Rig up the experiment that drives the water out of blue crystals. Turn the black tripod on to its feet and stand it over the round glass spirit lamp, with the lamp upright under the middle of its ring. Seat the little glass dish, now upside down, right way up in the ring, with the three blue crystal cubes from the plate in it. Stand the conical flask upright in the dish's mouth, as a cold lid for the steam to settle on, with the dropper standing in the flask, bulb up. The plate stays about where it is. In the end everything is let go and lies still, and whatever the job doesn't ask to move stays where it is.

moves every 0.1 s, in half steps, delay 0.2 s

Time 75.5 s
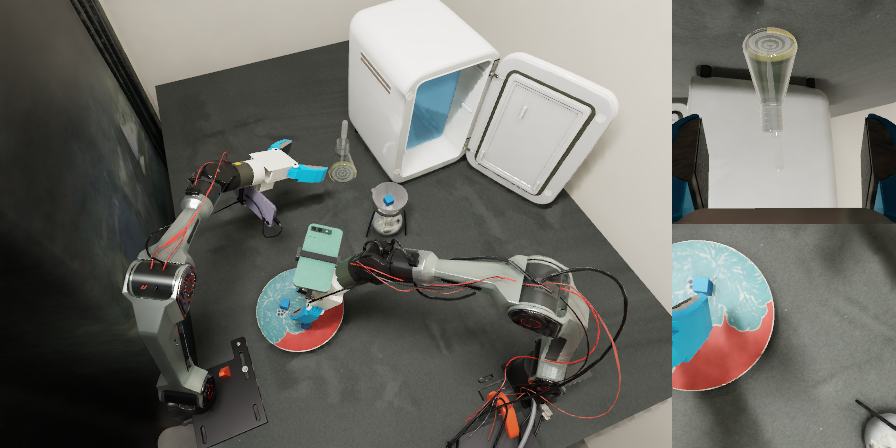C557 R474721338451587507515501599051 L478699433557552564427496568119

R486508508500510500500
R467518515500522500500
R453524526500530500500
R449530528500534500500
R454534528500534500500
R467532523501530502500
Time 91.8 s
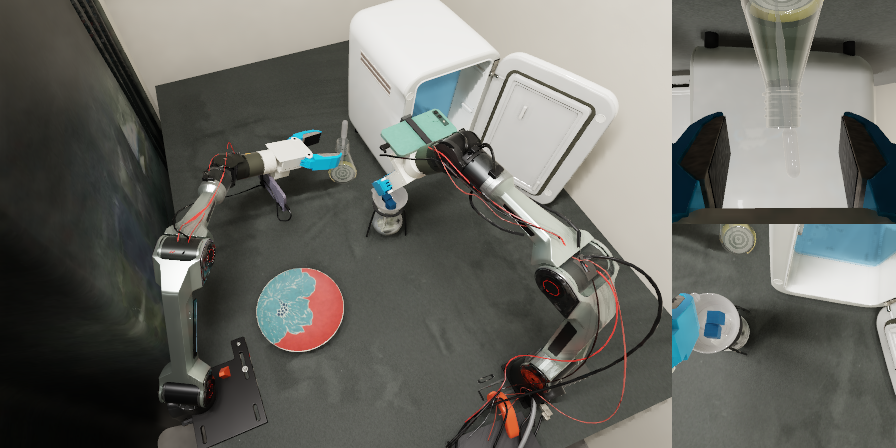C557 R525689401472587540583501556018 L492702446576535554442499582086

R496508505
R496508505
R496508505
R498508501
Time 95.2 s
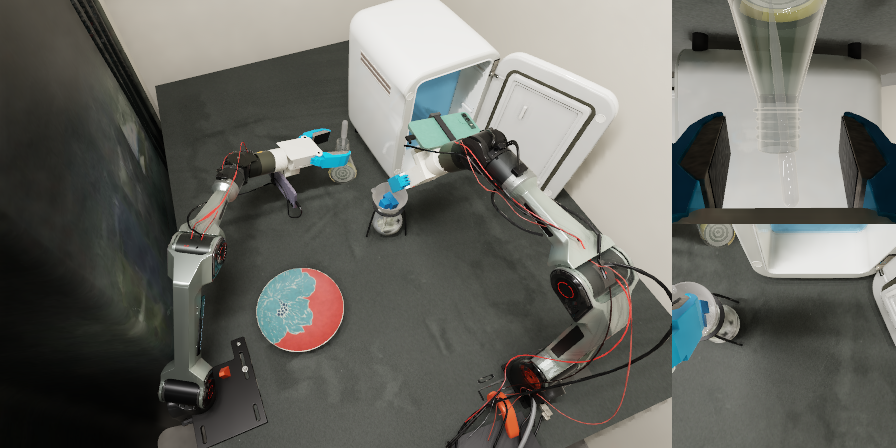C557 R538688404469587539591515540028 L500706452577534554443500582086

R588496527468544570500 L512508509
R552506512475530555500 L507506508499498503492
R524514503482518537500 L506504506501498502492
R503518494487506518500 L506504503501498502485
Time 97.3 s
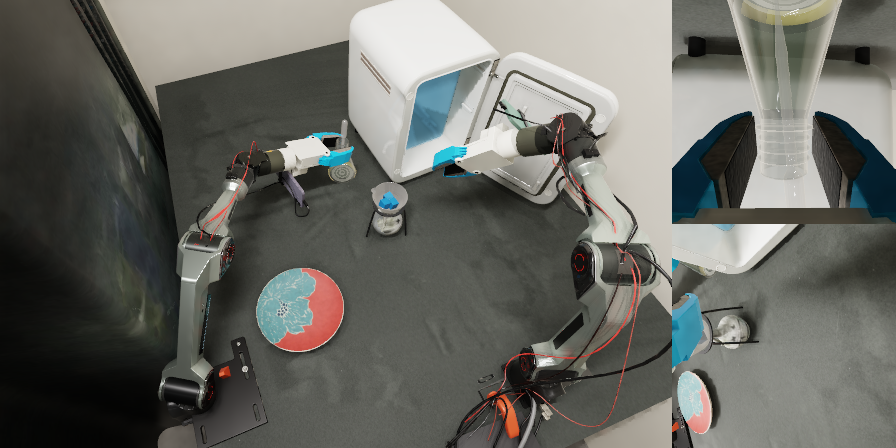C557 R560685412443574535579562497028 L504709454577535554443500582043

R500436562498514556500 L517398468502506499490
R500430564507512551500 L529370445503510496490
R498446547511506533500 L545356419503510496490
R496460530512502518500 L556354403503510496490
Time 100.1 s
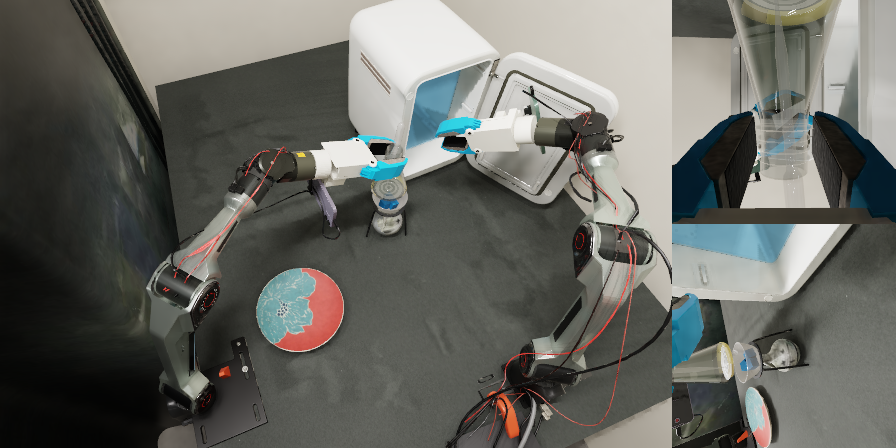C557 R560673426424549542550586491028 L532667405585534540457500590043

hold
L504508500495500503490
L512514500492500507490
L513522500491500509490
L513536500491500509490
L508544498493502508490
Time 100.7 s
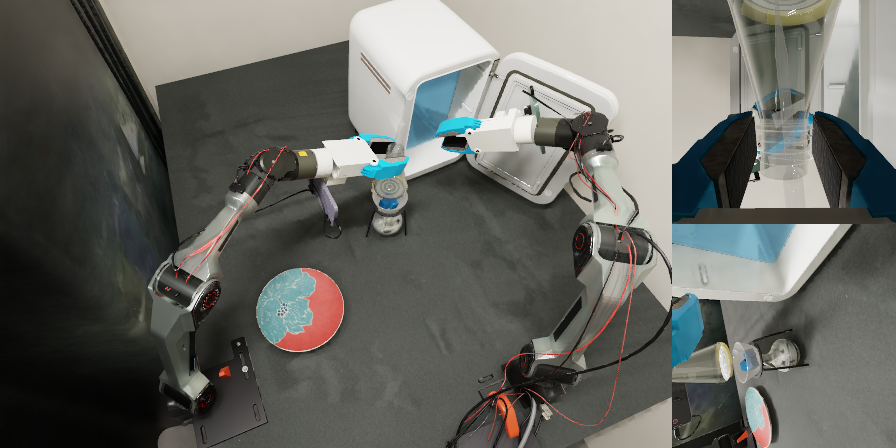C557 R560673426424549542550586491028 L533666405584535540457500590043

L504546500494502506490
L501540502496500505490
L501534502
L500522504
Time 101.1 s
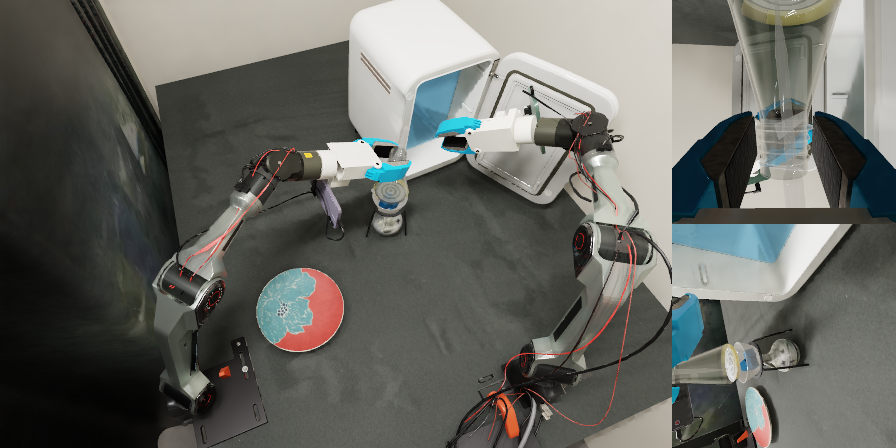C557 R560673426424549542550586491028 L534670404584539539457501590043

L500512504
L500508504
L500506504
L500506504
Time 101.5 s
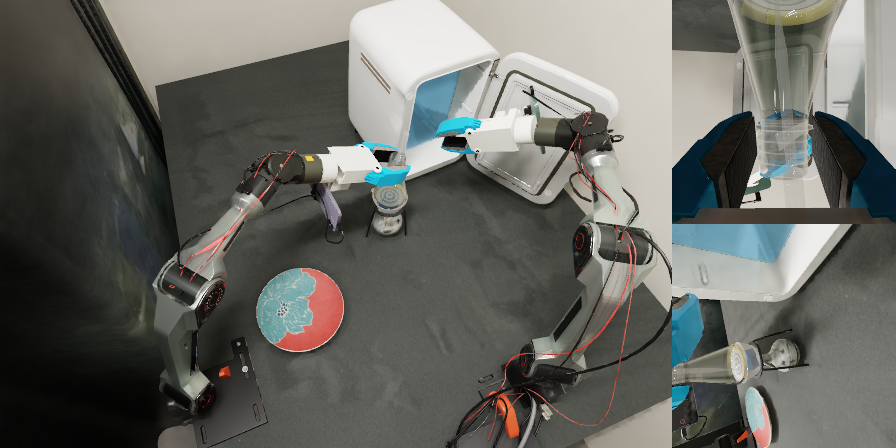C557 R560673426424549542550586491028 L534672404583540539457501590043

L500506504
L499506503
L499506503
L499504503
L501504502
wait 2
L500500500500500500540
L500500500500500500540
L500502500500502500528
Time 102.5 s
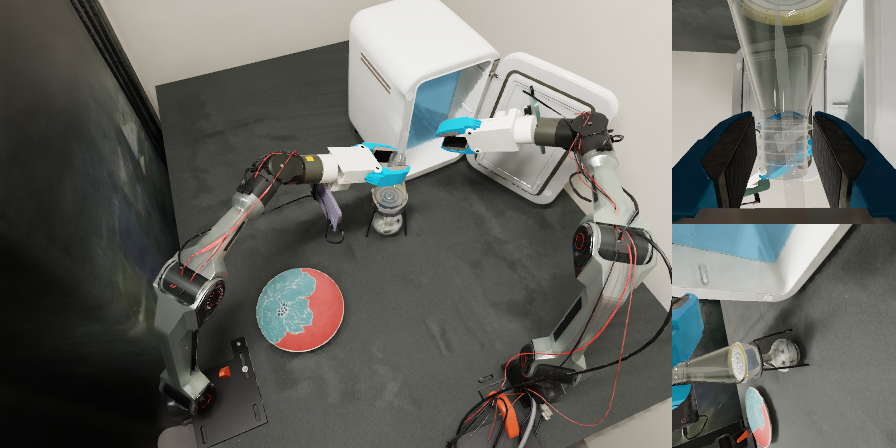C557 R560673426424549542550586491028 L534673405583540539457502590048

L501504497498502501509
L501506497
L499508498
L498512496
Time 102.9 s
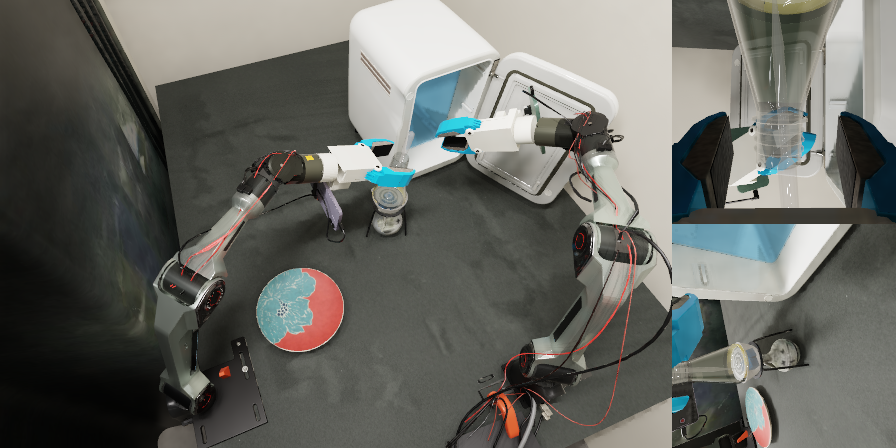C557 R560673426424549542550586491028 L534671405583538540457501590081

L498510496
L497508499
L498506501
L498504501
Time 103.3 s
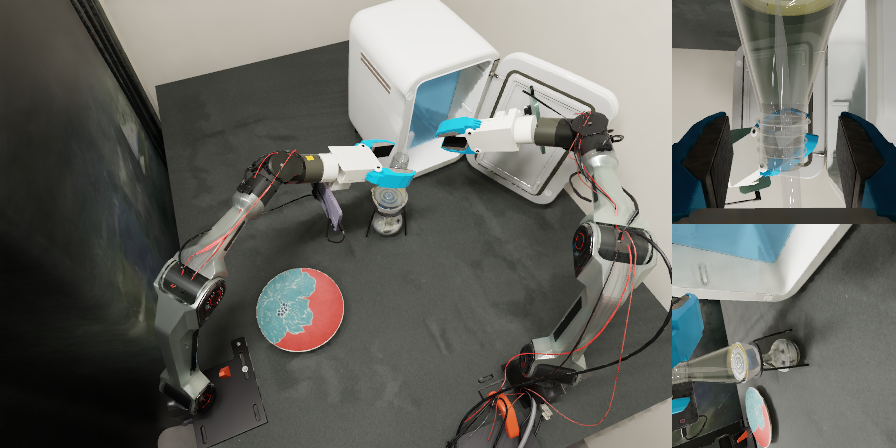C557 R560673426424549542550586491028 L535672404584539538458502591081

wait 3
L497500499501500497500
L496500497502502495500
L488498495501502486500
L482488496504500477500
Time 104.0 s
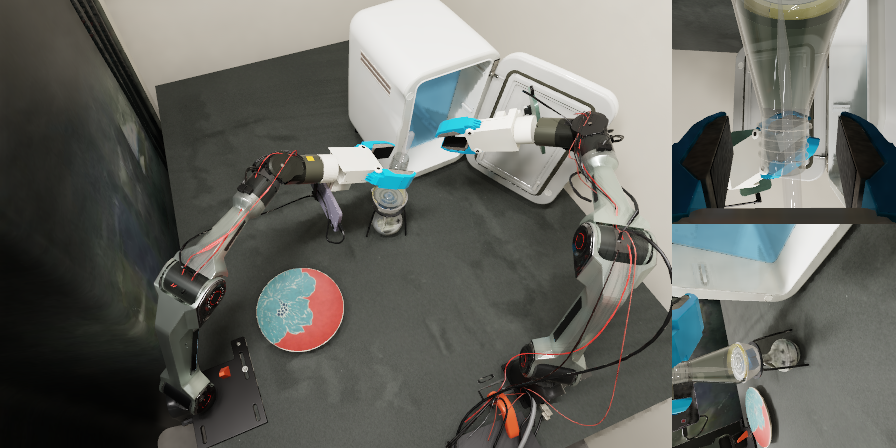C557 R560673426424549542550586491028 L535674404584540538458503591081

L478478501506498474500
L475474504508496473500
L481474506507496480500
L487478505506496485500
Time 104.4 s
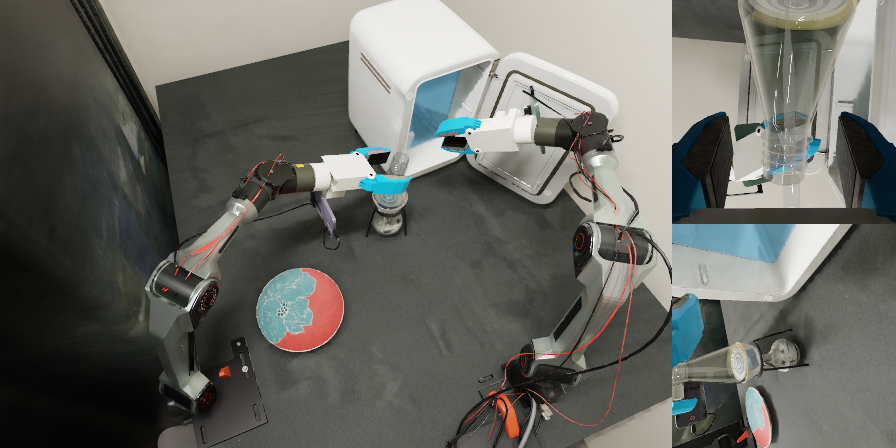C557 R560673426424549542550586491028 L532675403588530537460507591081

L493480504504496491492
L496484502504498495492
L496486502503498496485
L496488500502498499485
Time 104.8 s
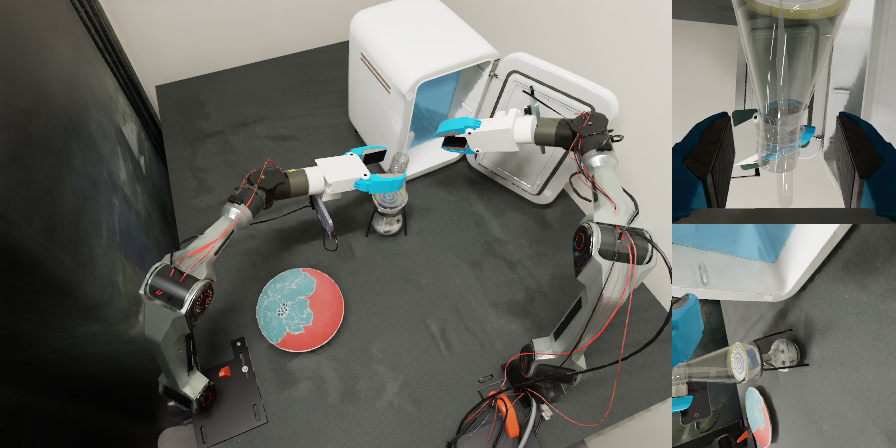C557 R560673426424549542550586491028 L531674403589524538459508591074

L496490502502498499485
L498494501502498499485
L498500501500500500485
L500502500500500500485
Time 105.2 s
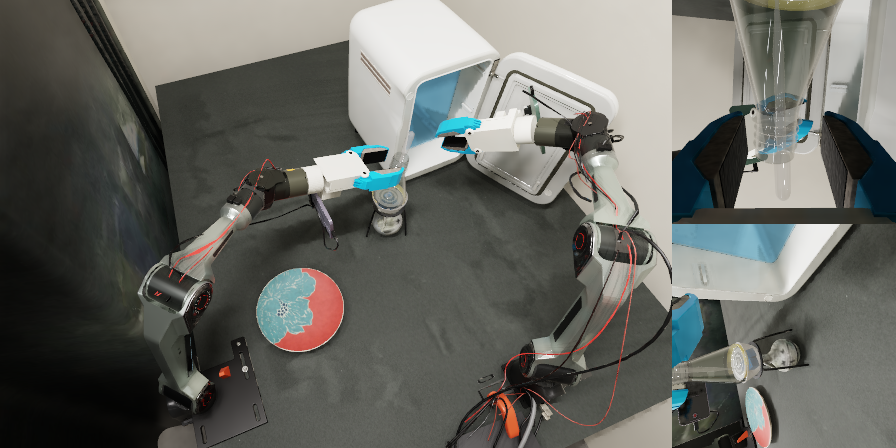C557 R560673426424549542550586491028 L530672404589523539458507590054

L500502500500500500485
L500502500500500500485
L500502500500500500485
L500502500500500500485
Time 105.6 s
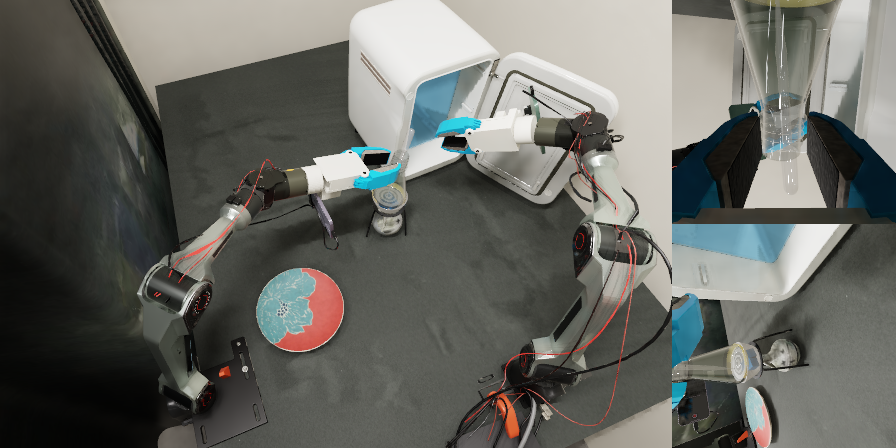C557 R560673426424549542550586491028 L530672404589523540458507590029

L500500500500500500486
L500500500500500500489
L500500500500500500492
L500500500500500500494
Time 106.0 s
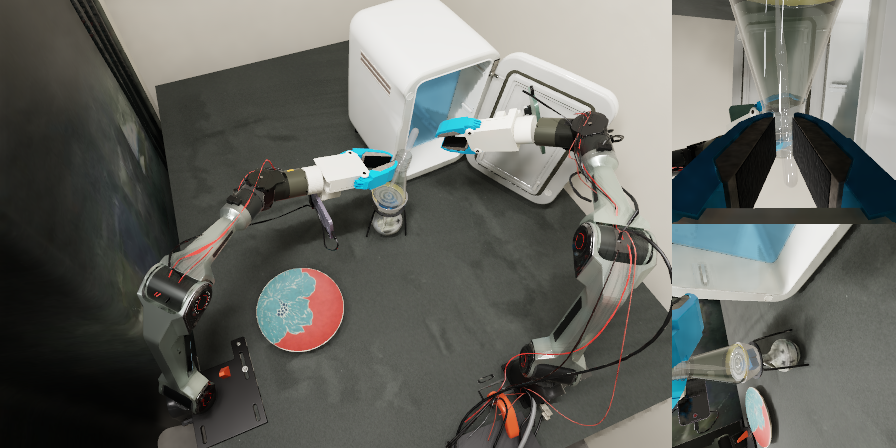C557 R560673426424549542550586491028 L530672404589523540458507590009

hold
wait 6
L500500500500500500540
L500500500500500500540
L500500500500500500540
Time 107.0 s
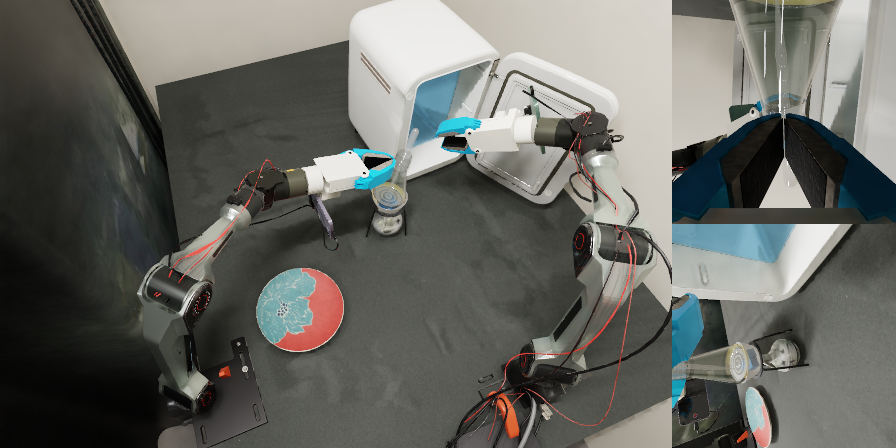C557 R560673426424549542550586491028 L530672404589523540458507590010

L500500500500500500540
L500500500500500500540
L500500500500500500525
L500500500500500500509
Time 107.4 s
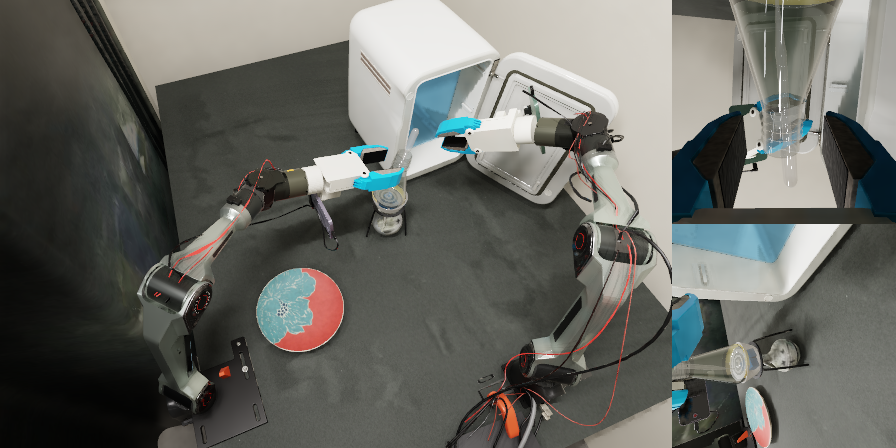C557 R560673426424549542550586491028 L530672404589523540458507590076

hold
hold
hold
hold
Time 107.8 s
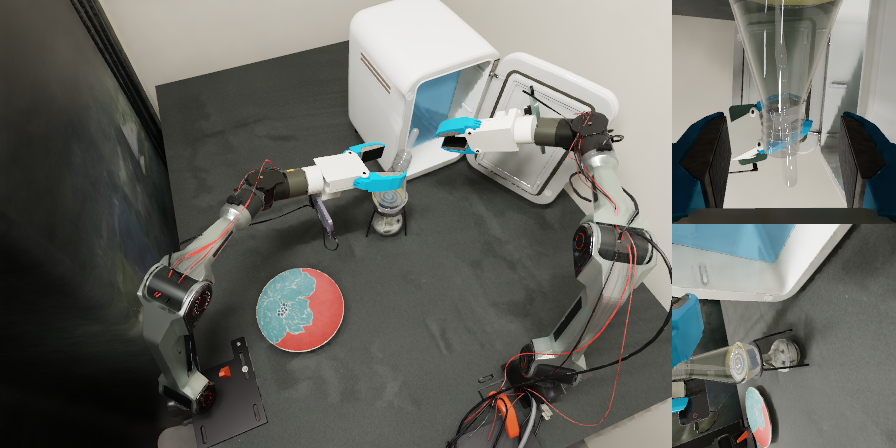C557 R560673426424549542550586491028 L530672404589523540458507590085

L505500502499500503500
L510500501497502506500
L523500505495502516500
L536504508493502524500
L544510506491502530500
L544516501489502531500
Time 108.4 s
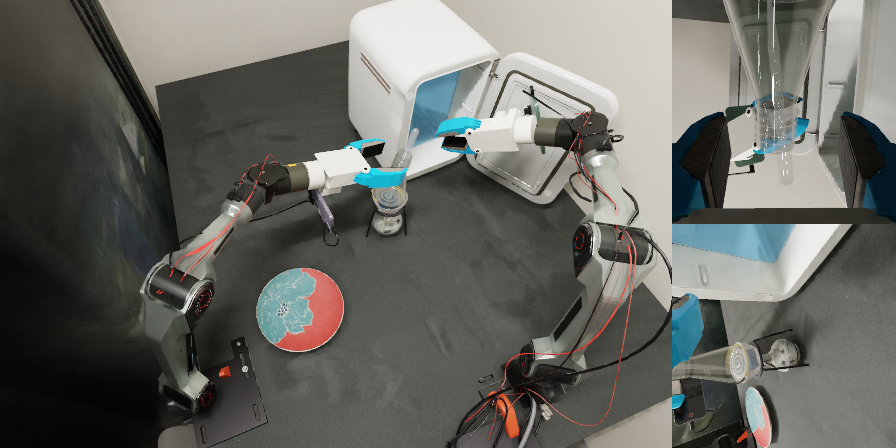C557 R560673426424549542550586491028 L531670406587527540457505590085

L533522498490502524500
L520524498493500515500
L511520499494500510492
L508516498497500506492
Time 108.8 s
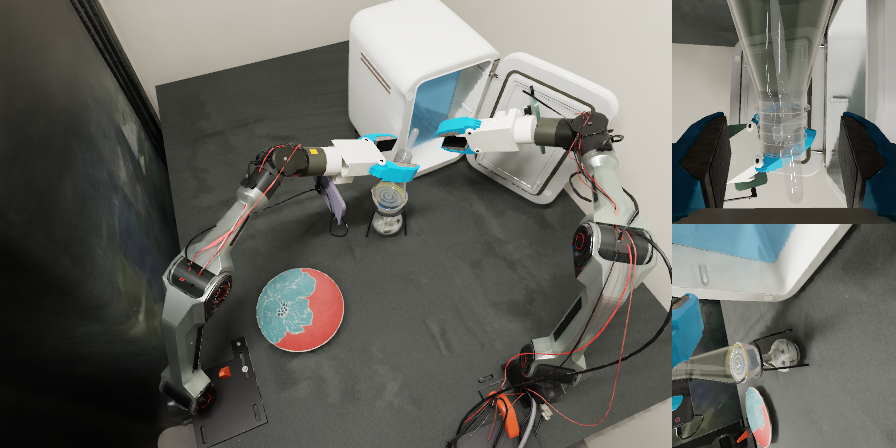C557 R560673426424549542550586491028 L537670407583540538457503590085

L507510496497500504485
L506508494499500503485
L506506494498502501485
L505504497500502500485
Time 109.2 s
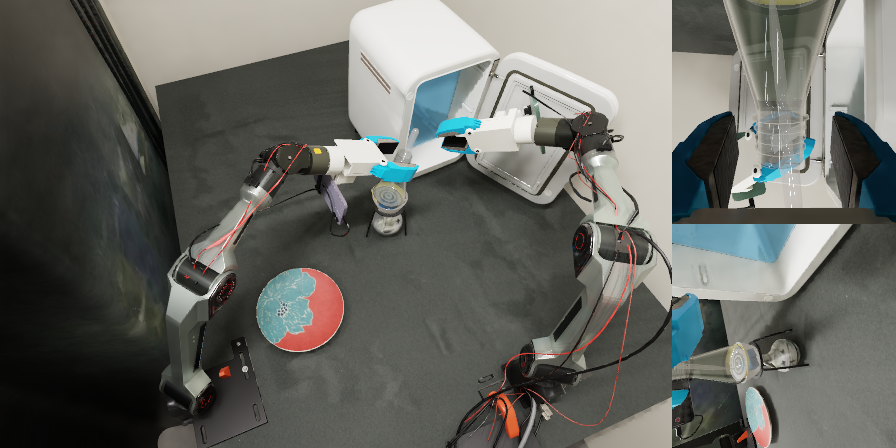C557 R560673426424549542550586491028 L537672407582543538457503590066

L504502498500500500485
L502502499500500500485
L502500499500500500485
L501500502500500500485
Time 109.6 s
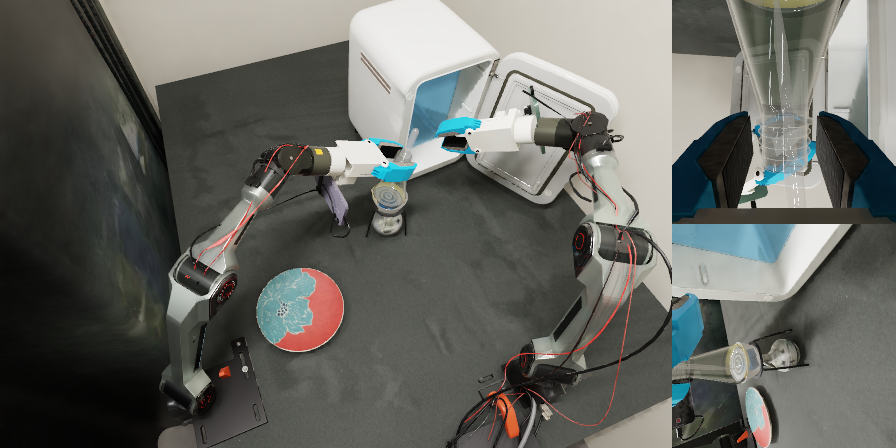C557 R560673426424549542550586491028 L538673406582543537457503590044

L501500502500500500485
L501500502500500500492
L500500500500500500492
L500500500500500500492
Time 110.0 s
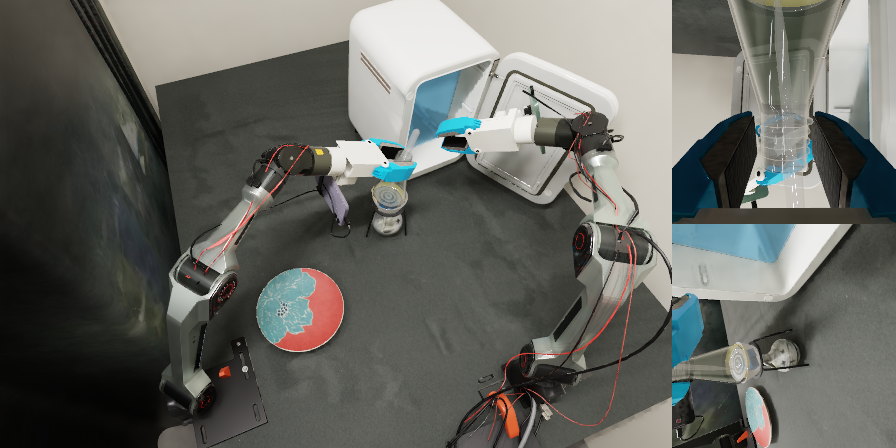C557 R560673426424549542550586491028 L538673406582543537457503590043

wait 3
L500496500
L500492500
L500484496503500496490
L498474492505502493490
L493470488509502484490
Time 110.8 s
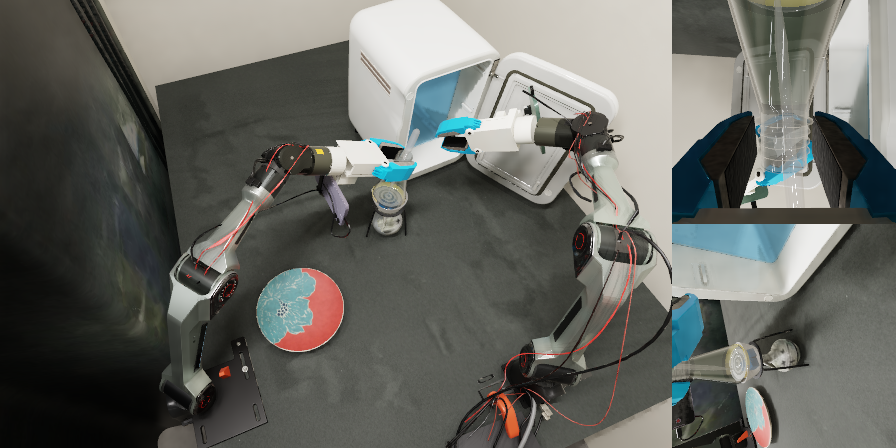C557 R560673426424549542550586491028 L538673407582544537458503590043

L491466484512502475490
L487466484513500470490
L486466487515498469490
L485470493511498474490
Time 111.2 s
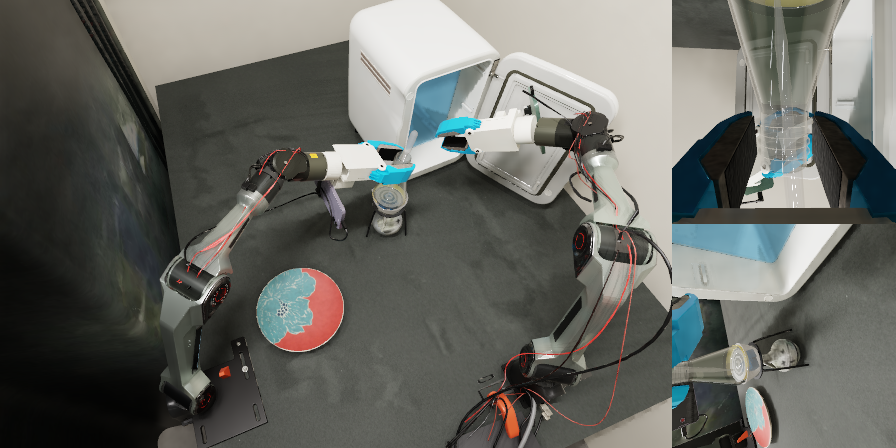C557 R560673426424549542550586491028 L536672405586535538459502591043

L485472494509498479490
L486474496507498487490
L487476498504498491490
L490476499503500494490
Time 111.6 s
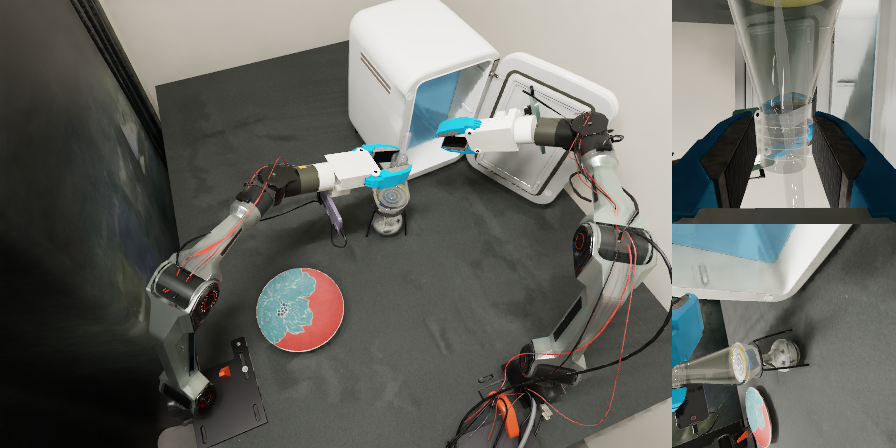C557 R560673426424549542550586491028 L535671404588525540459502591043

L490478499
L492478498
L493478499
L493480499
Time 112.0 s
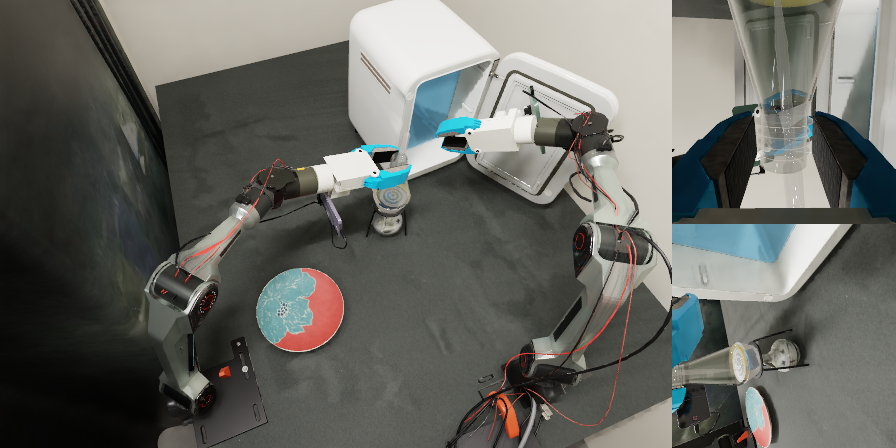C557 R560673426424549542550586491028 L535671404589523540458503591043

L495484498
L498488496
L500494496
L502498495
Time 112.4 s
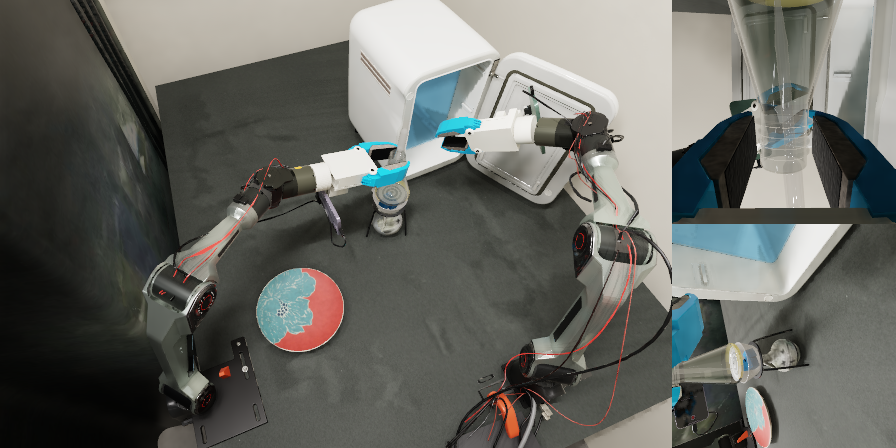C557 R560673426424549542550586491028 L534668404589521541458502591043

L503502496
hold
hold
hold
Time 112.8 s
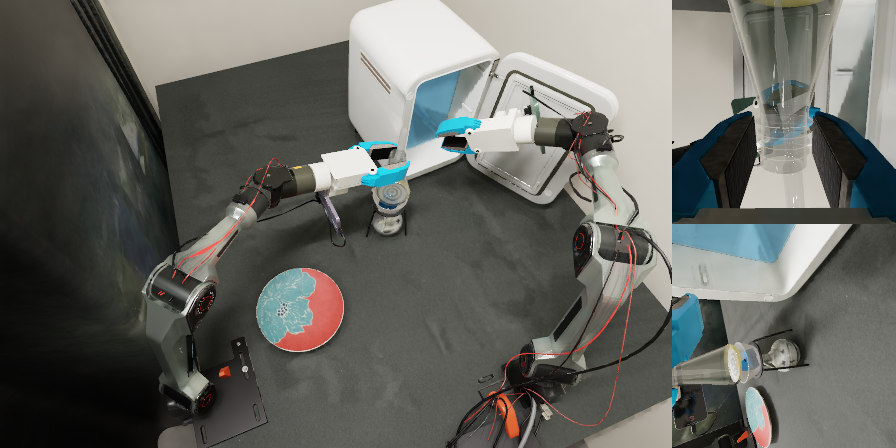C557 R560673426424549542550586491028 L534668404589521540458502591043

L498506501
L495512503
L495518503
L495520503
L496518502
L498512501
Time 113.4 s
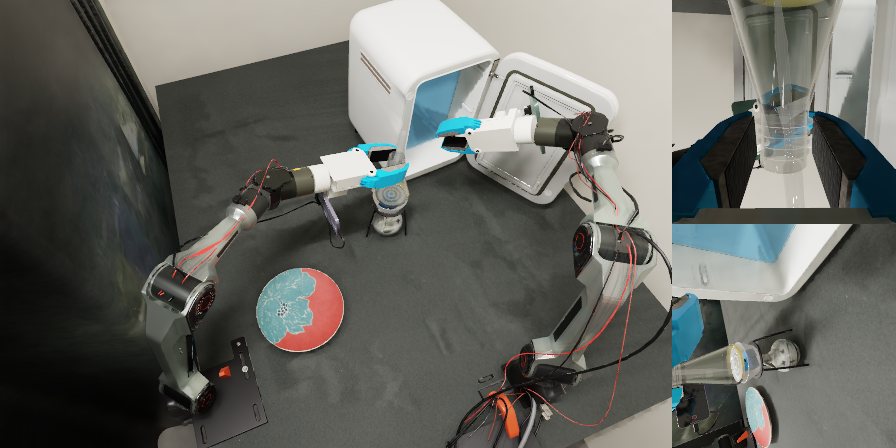C557 R560673426424549542550586491028 L533670404589521540458502591043

L499508503
L499506503
L499506503
L499506503
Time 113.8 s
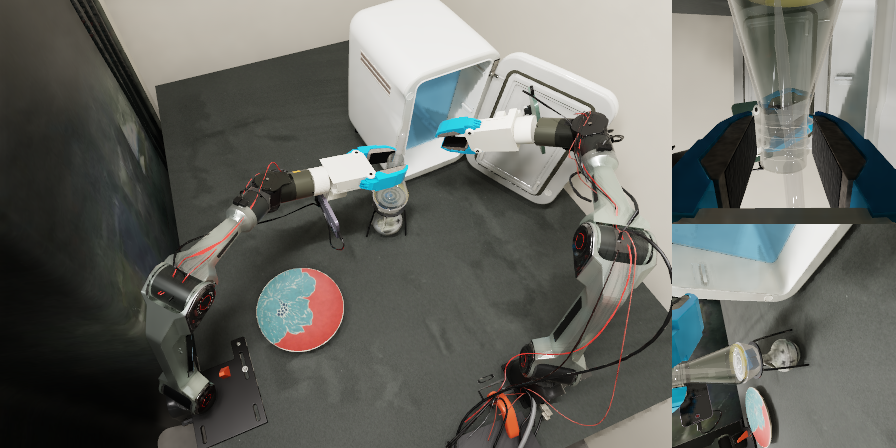C557 R560673426424549542550586491028 L533671404589521540458502591043

L499508503
L499506503
L499506503
L499506503
L499506503
L499506503
L499506503
L499504503
L499504503
L499504503
L499504503
L499504503
hold
L499504503
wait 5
L500502500499500498540
L500502500499500498540
L500502500499500498529
L503498494497500499509
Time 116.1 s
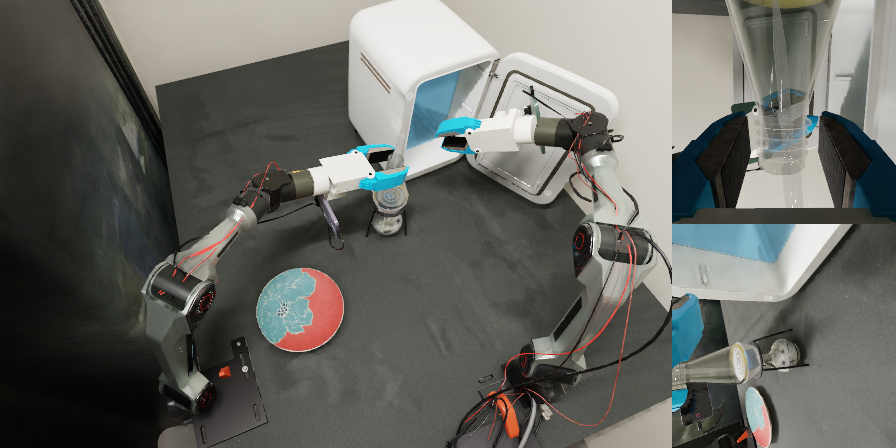C557 R560673426424549542550586491028 L533672405589521541458502591073

L503498494
L502498495
L501498497
L501498497
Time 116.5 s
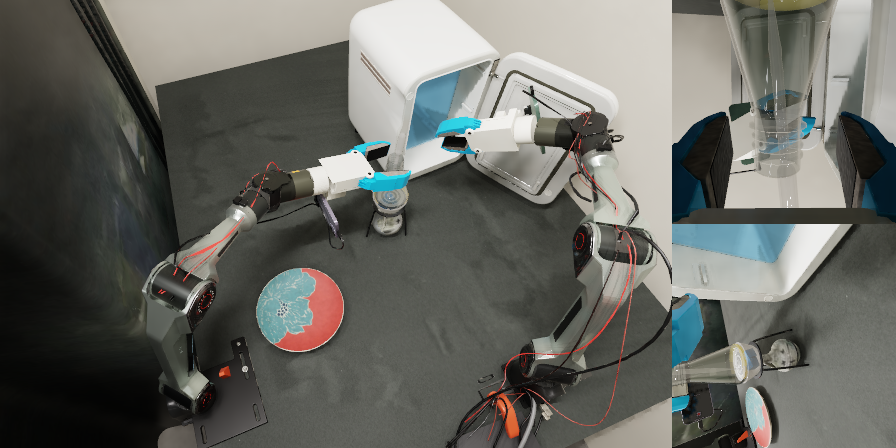C557 R560673426424549542550586491028 L533672405589521541458503591081

L501496497
L501496497
L501496497
L501496497
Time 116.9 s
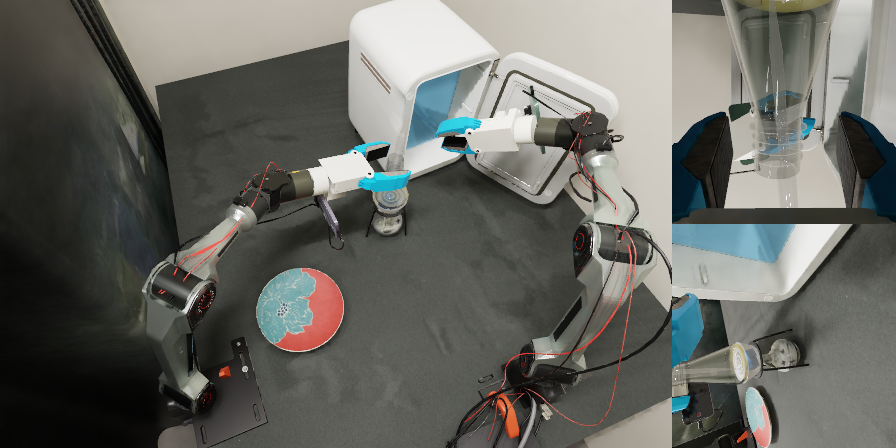C557 R560673426424549542550586491028 L533672405589521541458504591081

L501496497
hold
hold
hold
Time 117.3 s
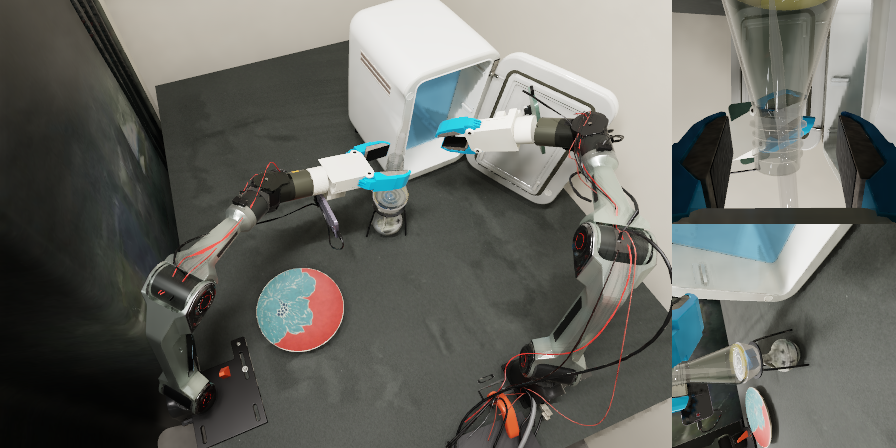C557 R560673426424549542550586491028 L533671405589521541458503591081

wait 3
L495500498
L486498496
L469494489
L452490483
L437484477
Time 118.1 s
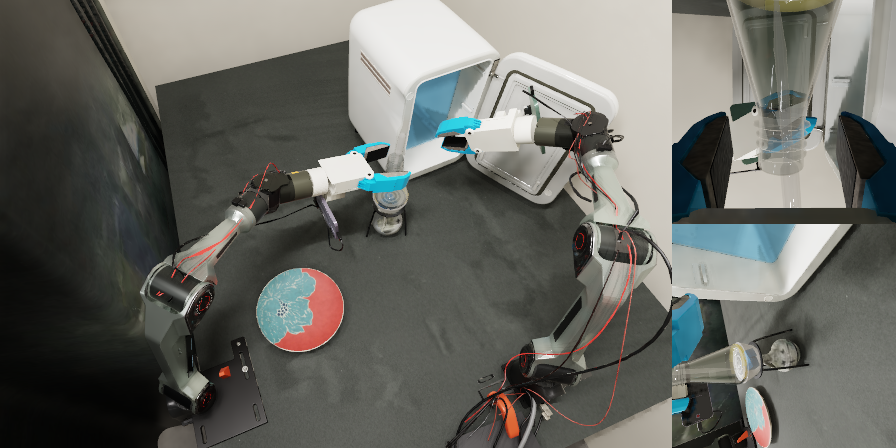C557 R560673426424549542550586491028 L532672403589521541458504591081

L430482472
L420476462505502502500
L413472454506504503500
L411470453505504502500
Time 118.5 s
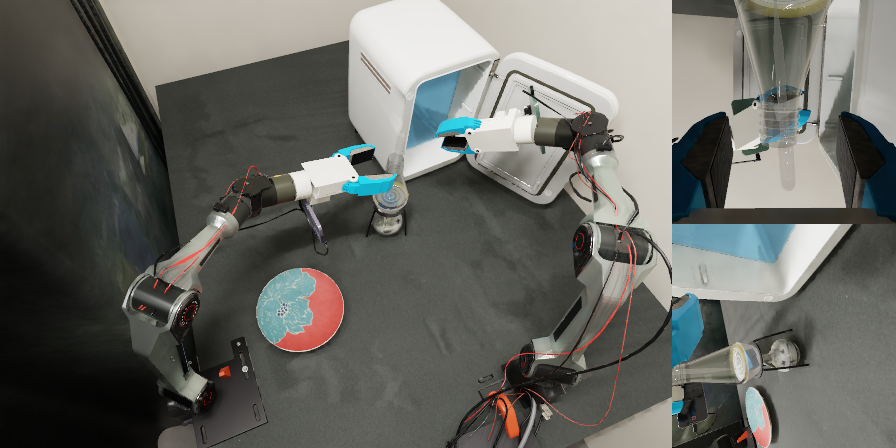C557 R560673426424549542550586491028 L522669400588521542457504590081

L412468455
L434478467497502499500
L459488479495502498500
L481498490495502498500
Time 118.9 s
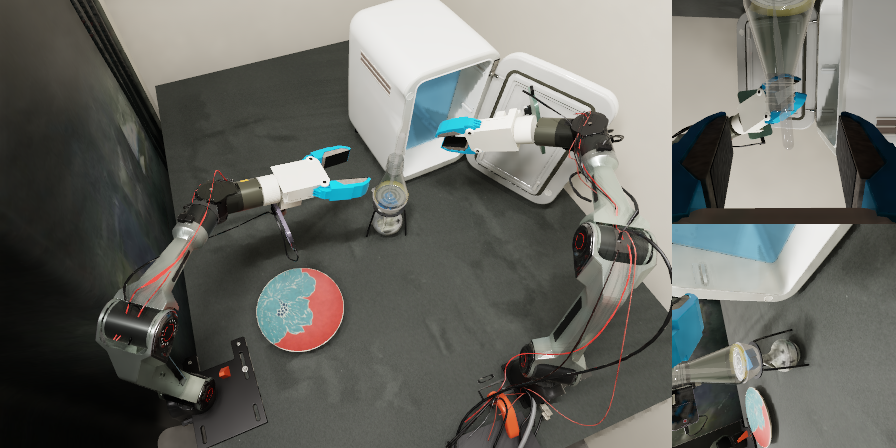C557 R560673426424549542550586491028 L506663393588520542457501590081

L492502493
L497504495
L496502497
L496502497
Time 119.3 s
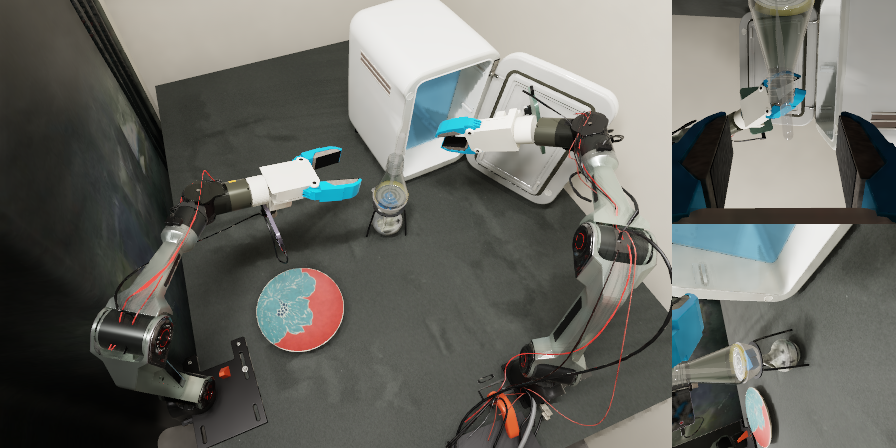C557 R560673426424549542550586491028 L505662392589521541457502590081

L496500497
hold
hold
hold
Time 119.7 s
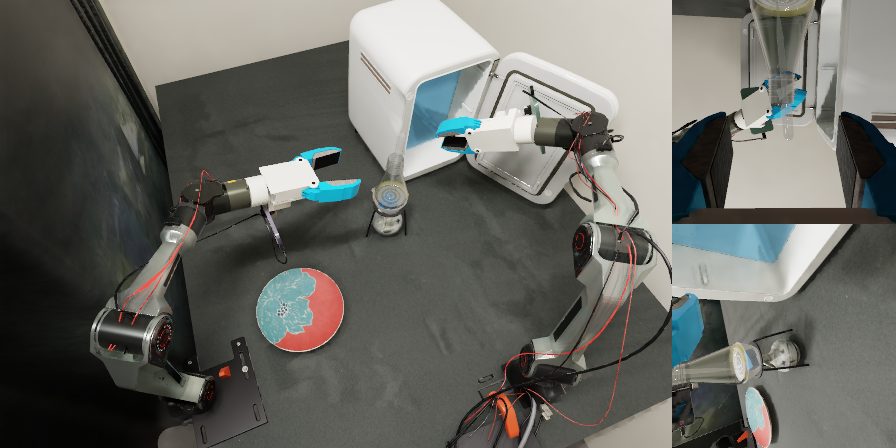C557 R560673426424549542550586491028 L504662391589521541458503591081

hold
hold
hold
hold
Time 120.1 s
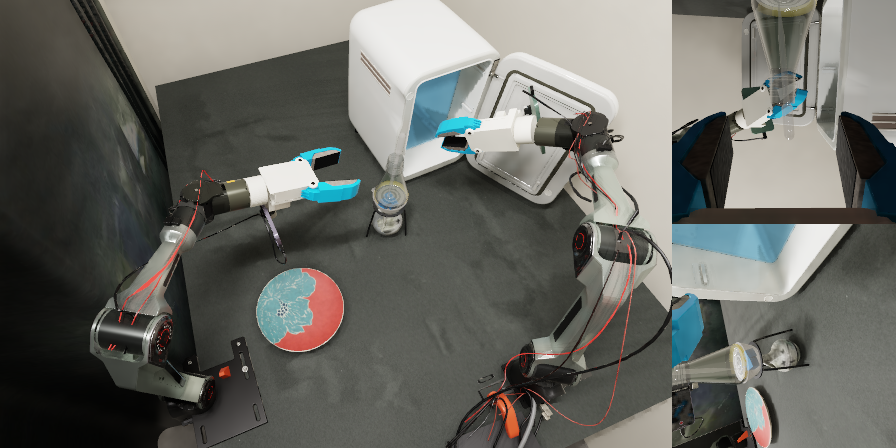C557 R560673426424549542550586491028 L504662391589521541458503591081

hold
hold
hold
hold
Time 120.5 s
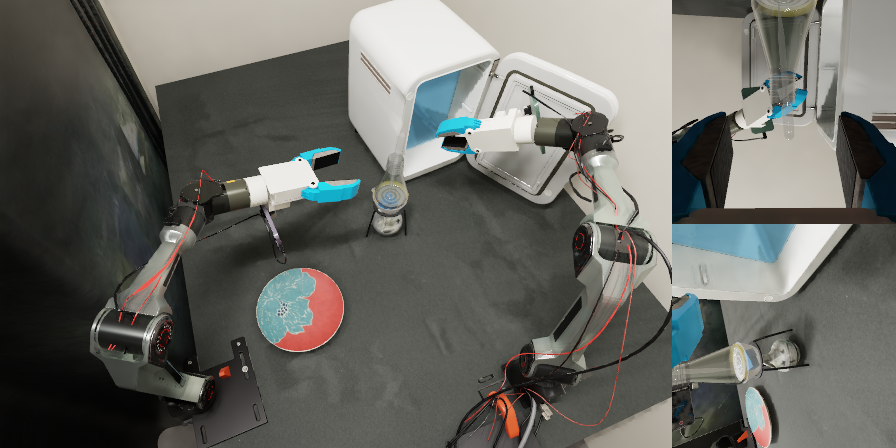C557 R560673426424549542550586491028 L504662391589521541458503591081

hold
hold
hold
hold
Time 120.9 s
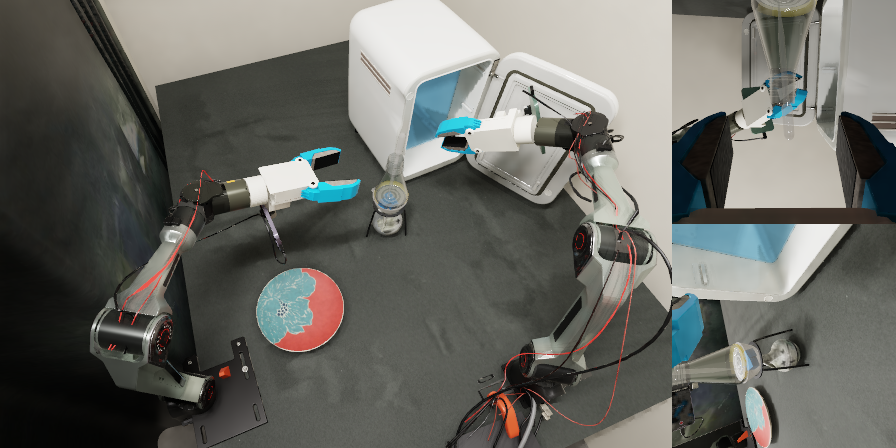C557 R560673426424549542550586491028 L504662391589521541458503591081

done
